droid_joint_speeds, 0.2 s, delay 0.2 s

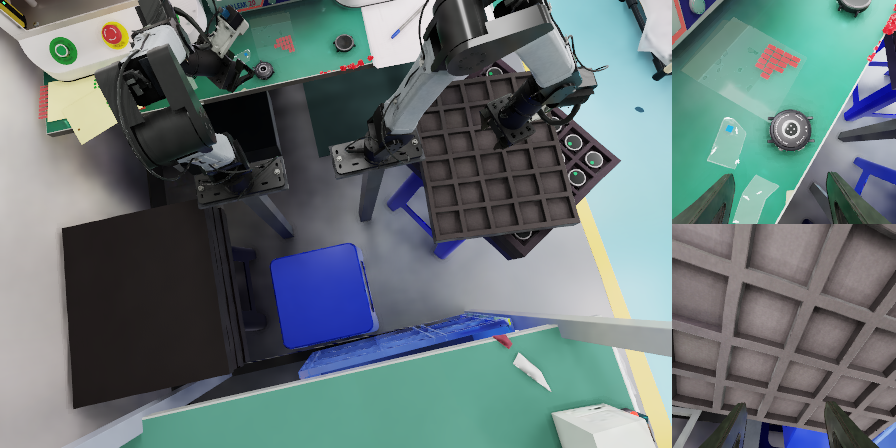R joints -93 105 57 -46 1 -16, -16 -436 -16, -1 8 -100, -97 -23 -1, 55. L joints 9 73 35 -35 36 60, 249 103 66, 34 -54 -77, -83 -56 2, 65. Camera -314 -27 799, 21 -1 -98, -21 -98 -4

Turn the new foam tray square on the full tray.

[0.00, -0.01, -0.01, 0.00, 0.00, -0.02, 0.39, 0.00, 0.00, 0.00, 0.00, 0.00, 0.00, 0.28]
